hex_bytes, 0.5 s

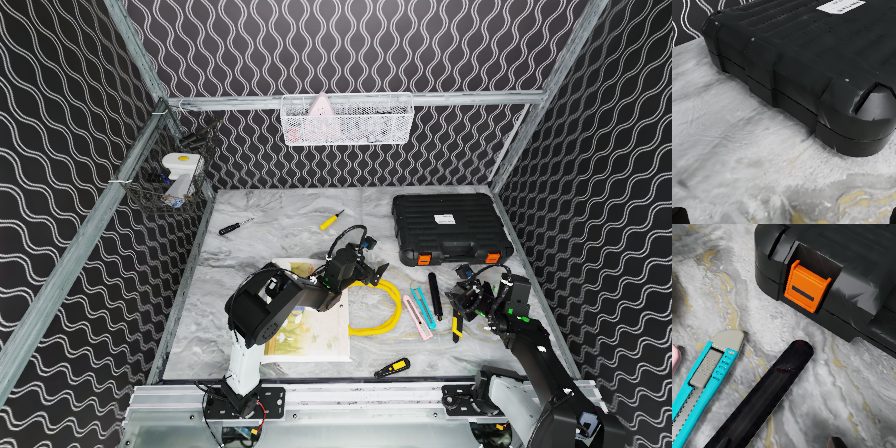R 324 815 388, -40 60 69, 82 -12 57, 44. L 102 815 505, 65 34 68, 71 2 -70, 92. Camera 902, -2 79 61, 100 2 0

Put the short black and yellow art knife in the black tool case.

8016E179A9837A469885B860977A136CC80B84B000
